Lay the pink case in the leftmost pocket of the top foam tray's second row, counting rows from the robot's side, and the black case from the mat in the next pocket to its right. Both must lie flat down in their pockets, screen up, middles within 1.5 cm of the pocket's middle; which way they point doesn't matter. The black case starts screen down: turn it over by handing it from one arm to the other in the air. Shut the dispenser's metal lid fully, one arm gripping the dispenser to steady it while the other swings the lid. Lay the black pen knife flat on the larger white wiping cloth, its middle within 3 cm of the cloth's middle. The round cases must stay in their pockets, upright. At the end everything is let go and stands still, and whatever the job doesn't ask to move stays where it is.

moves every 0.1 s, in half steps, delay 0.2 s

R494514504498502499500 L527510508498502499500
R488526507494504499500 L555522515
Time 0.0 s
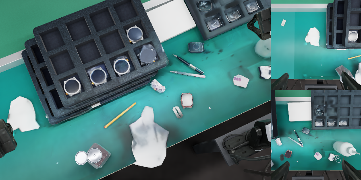C574 R583642336481587546591498541092 L422644264482589542592499540092

R485526508496506500500 L558520514498502499500
R485524513496508500500 L557514509501498503500
R485524513496510500500 L559510510502496505500
R484528515496510500500 L568516514502496505500
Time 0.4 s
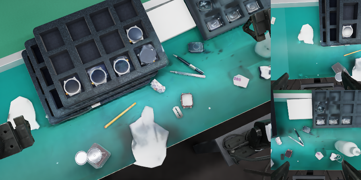C574 R581646336482589542592500540092 L433649268487591540594498534092

R488520512498508499500 L542510509503492504500
R489522510498510499500 L540512508503490504495
R485526513498510499500 L550512510503494504495
R482536514494510499500 L566518515
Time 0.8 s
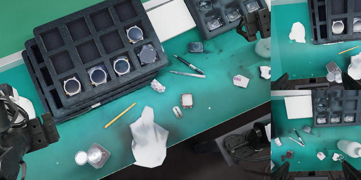C574 R579651338484590540593500537092 L444653271488592538595499532089

R488526512496510500500 L542510509504494502500
R487526514496510500500 L541512511504492502500
R484528515496510498500 L550516517501494503500
R480536515494510499500 L565526522
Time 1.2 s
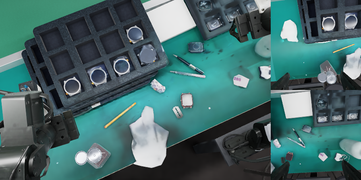C574 R577656339486592537594501534092 L454657273489592538596500529088

R486528511496510500500 L542522518499494502500
R486526511496510498500 L541526517499492502495
R485526513498510499500 L550524521499496502495
R482536516496510498500 L564532523
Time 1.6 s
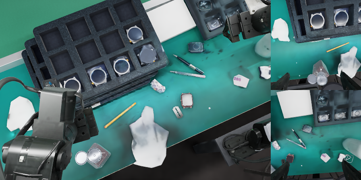C574 R575661340488593534595501530092 L464661275490593536596500527084

R488530512496510500500 L544526519
R486528511496510500495 L543524516499494502495
R483528512496510500495 L552524520499496502495
R480536515495510497500 L567530527499500502500
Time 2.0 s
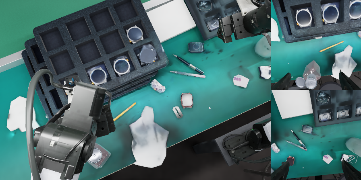C574 R573666341490594531596501527089 L474666278491594534597500526080

R485530513495510497500 L547520522
R485530513496510498500 L546514524502496501495
R483530512496510498500 L555512528504498500495
R481536513495510497500 L572518536504500500500
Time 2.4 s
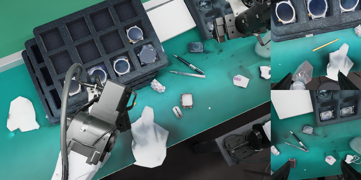C574 R571671342492596528597501524088 L482671279491595530597502524077

R486528511496508498500 L554508530
R485528513496510498500 L554506530504498500500
R482530514496510498500 L561504535507498499500
R478538514496510500500 L575512538505500498500
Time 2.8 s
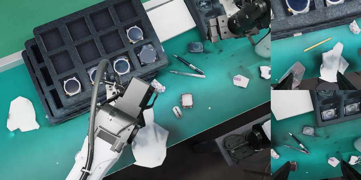C574 R568676344494597525598501520088 L492677282491596528598503521075

R483530512496508498500 L554510530
R484528510496510498500 L556508531505500498495
R481530513496510498500 L566508533505500498495
R479536517496510500500 L582514536505502498500
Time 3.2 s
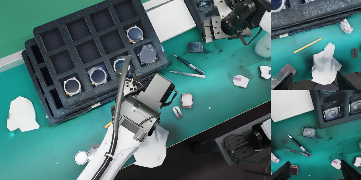C574 R566681345496598521599501517088 L502681285492596526598503520072

R483528512498508499500 L560512528
R483526512498508499500 L560512528504500497500
R481530511496510498500 L566508533504500495500
R480540515494510499500 L581516534504502495500
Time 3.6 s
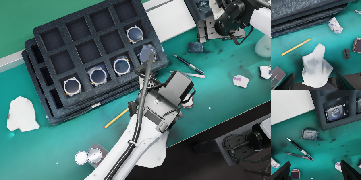C574 R564686346497598518599501513088 L512685288492596525598503517070

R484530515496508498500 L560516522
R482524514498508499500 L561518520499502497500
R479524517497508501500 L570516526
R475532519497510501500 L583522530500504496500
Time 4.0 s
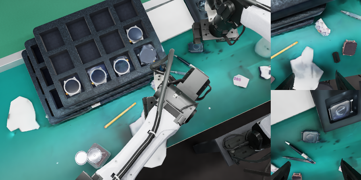C574 R562692347499599513600500510088 L523689292493597525599503515070

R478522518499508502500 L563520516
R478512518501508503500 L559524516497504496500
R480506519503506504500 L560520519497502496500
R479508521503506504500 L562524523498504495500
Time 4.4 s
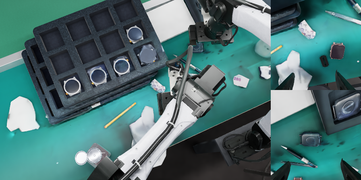C574 R561698347501600509600498506088 L533694295494597524599503512070

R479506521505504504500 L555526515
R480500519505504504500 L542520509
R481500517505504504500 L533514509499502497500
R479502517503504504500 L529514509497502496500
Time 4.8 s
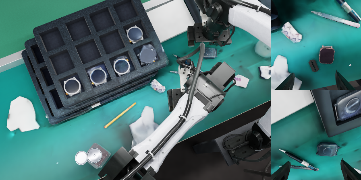C574 R561701347502600507600498504088 L541698298496597523599502510070

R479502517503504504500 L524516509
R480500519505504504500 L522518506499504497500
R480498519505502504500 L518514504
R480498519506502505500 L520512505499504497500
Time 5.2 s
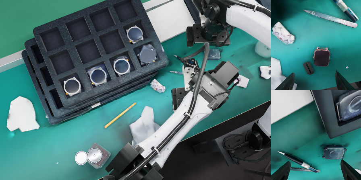C574 R561703347503600505600497502088 L543701299496598521599502510070

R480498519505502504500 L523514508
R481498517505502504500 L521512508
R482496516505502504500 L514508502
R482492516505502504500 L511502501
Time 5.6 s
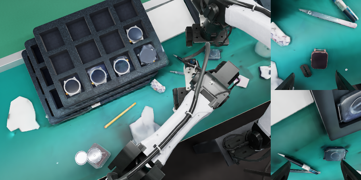C574 R560704348503600505600497502088 L545703300497598521600501510070

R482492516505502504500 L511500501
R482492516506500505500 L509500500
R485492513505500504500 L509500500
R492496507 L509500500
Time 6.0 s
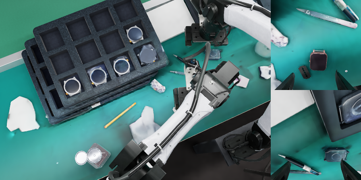C574 R559704349502600507600498501088 L546703300497598521600501509070

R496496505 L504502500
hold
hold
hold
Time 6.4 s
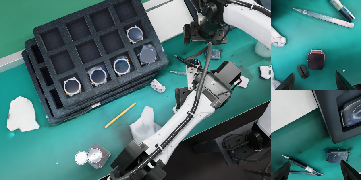C574 R558703350502600507600498501088 L547703300498598521600500509070

L501526503499504502500
L502550505499506502500
L498564504496506503500
L490568498494504504500
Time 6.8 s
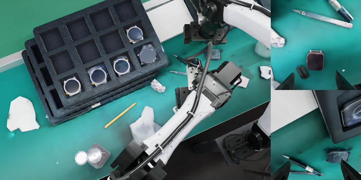C574 R558703350502600507600498501088 L548704301500597523600499507070

R516500494497500501500 L492550498
R531500486496500500500 L492532498
R548498478493500501500 L494518499
R562498472489500499500 L492514498
